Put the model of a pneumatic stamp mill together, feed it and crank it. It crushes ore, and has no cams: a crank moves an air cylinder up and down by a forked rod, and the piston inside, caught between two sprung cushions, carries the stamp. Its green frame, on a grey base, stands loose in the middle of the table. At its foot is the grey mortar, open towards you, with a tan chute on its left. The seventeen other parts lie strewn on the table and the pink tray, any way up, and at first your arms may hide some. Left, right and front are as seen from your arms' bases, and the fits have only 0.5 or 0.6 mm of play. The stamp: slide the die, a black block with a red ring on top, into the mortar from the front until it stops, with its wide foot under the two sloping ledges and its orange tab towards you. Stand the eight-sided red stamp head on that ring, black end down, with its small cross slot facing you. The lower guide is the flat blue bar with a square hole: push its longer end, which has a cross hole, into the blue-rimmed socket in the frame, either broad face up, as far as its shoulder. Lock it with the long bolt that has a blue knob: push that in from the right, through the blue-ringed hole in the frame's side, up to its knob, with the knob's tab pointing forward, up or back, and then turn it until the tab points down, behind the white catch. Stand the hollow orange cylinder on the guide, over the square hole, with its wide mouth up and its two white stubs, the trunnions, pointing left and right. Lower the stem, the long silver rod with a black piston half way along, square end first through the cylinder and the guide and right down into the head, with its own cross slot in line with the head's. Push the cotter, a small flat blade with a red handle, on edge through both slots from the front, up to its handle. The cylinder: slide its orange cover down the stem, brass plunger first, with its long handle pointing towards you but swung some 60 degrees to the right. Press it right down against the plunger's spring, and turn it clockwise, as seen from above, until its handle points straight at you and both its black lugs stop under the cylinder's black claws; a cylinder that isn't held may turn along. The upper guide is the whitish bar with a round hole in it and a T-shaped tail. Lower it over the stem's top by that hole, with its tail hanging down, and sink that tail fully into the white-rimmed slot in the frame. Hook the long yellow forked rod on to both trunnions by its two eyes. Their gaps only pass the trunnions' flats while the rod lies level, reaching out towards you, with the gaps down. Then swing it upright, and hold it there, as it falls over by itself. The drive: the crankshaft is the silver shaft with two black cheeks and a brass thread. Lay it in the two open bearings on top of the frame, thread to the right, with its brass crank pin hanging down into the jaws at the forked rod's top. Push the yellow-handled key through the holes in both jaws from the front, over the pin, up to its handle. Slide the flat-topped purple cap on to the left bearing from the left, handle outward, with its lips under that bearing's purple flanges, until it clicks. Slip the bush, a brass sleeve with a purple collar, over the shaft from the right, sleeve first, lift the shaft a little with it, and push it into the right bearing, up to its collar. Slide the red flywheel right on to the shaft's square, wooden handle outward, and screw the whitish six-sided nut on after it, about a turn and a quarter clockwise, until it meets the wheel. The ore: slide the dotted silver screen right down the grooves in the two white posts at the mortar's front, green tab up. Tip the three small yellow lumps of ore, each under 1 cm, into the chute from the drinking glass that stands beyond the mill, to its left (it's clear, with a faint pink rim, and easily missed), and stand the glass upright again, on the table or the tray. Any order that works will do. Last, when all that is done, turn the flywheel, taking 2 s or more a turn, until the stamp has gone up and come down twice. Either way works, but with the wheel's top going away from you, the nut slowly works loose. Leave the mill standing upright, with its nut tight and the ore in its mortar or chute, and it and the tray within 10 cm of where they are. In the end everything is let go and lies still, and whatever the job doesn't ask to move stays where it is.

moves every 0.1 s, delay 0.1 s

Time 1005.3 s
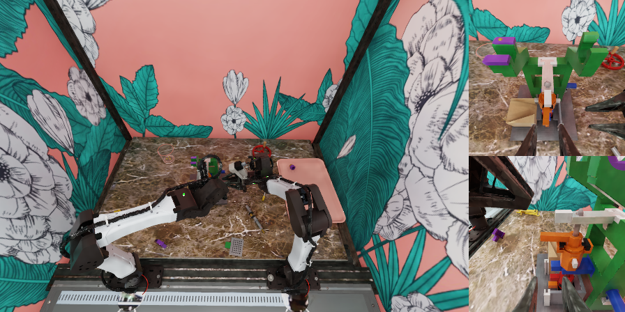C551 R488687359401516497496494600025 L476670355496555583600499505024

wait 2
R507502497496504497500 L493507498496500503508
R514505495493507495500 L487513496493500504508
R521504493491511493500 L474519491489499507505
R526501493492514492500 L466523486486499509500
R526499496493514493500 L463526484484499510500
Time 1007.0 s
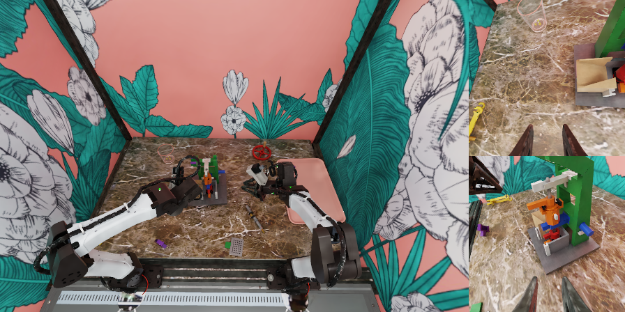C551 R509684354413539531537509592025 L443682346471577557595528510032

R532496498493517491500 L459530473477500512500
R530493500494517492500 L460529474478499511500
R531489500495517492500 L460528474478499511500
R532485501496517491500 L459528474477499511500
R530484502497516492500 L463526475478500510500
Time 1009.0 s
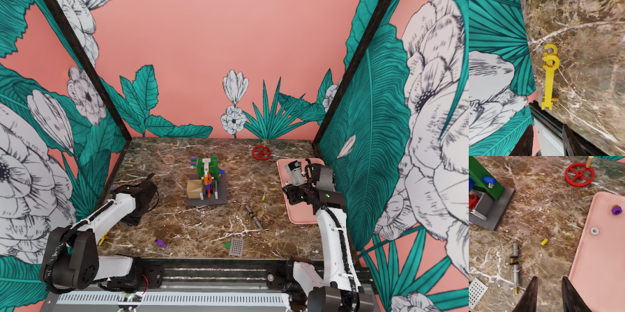C551 R550676349472575560591502540025 L387706328429570496570571489032

R526497496494514493500 L483516489491501503500
R524499497495512494500 L486515492494502502500
R522499498495511495500 L487513492496501501500
R519499499496509496500 L490511493497501501500
R516497500497508496500 L493510494497501501500
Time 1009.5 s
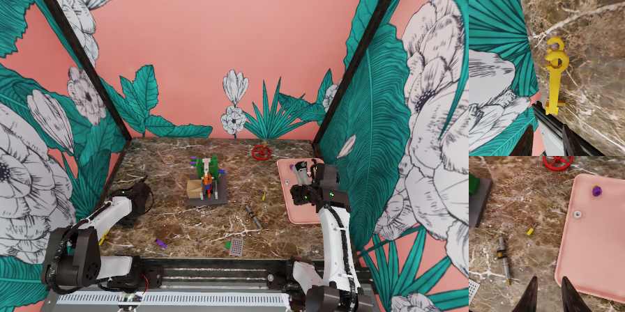C551 R557677348485581557596498528025 L381710327427568493568572487032

R515496500498508496500 L495511493496501500500
R516495500498508496500 L495512492495500500500
R514495500499506497500 L495510491495500500500
R511495502501505497500 L499510492495500499500
R507495502503503497500 L502511492494500497500
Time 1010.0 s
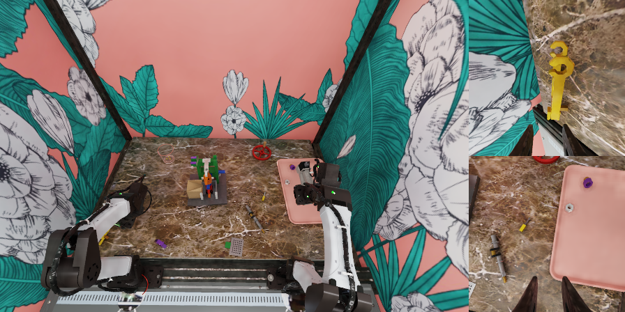C551 R560677347490583554597497522025 L379711328426568495568573487032

R506494503503502498500 L503510492494500497500
R505494503503502498500 L502510492494500497500
R505495503502502498500 L502510492494500497500
R505495503502502498500 L502510492494500497500
R505495503502502498500 L502510492495500497500
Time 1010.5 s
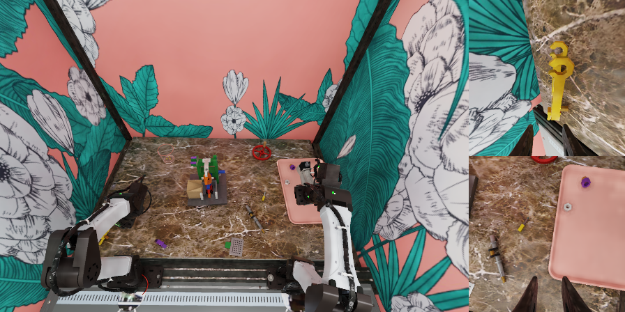C551 R561677347491583555598496522025 L379711328426568495568573487032

R505495503502502498500 L502510492495500497500
R505495503502502498500 L502510492495499497500
R504495503502502499500 L502510492495499497500
R503495503 L502510492495499497500
R502495503 L502510492495499497500
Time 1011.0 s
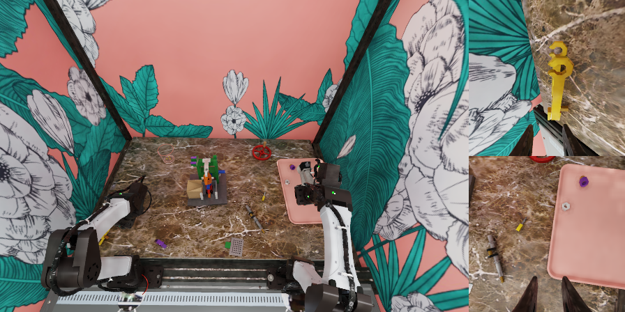C551 R561677347493583555598495521025 L379711328426567494567572486032

R502495503 L502510492496499497500
R502495503 L502510492496499497500
R502495503 L502510492496499497500
R502495503 L502510492496499497500
R502495503 L502510492496499497500
R502496503 L502509493496499498500
R501497502 L502507494497500498500
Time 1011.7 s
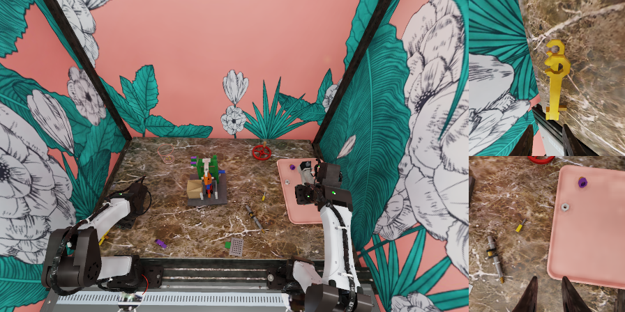C551 R562677347493583555598495520025 L379712327427568493568571485032

R501499502 L501503497
R500499501 L501502497
L501501498
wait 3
L497503498
L493507497
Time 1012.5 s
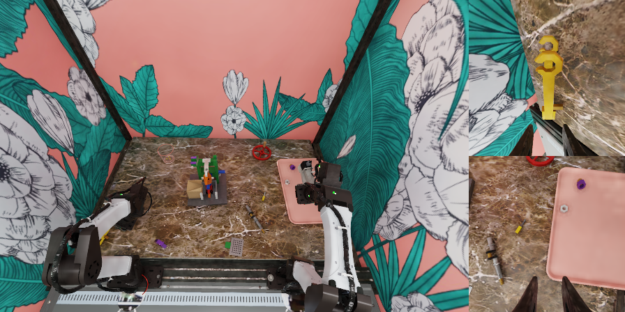C551 R562676348493583556598495520025 L380713326428569492569570484032

L489510497
L488510500
L491506504
L492505507503502500500
L493504508503501500500
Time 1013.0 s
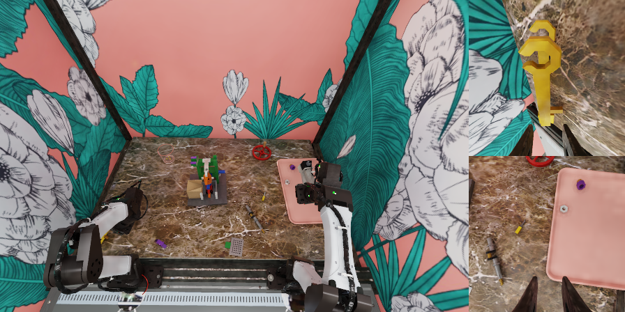C551 R562676348493583556598494520025 L376717323429569488570569483032

L492504507
L493505506
L495505504
L495506504
L494506504
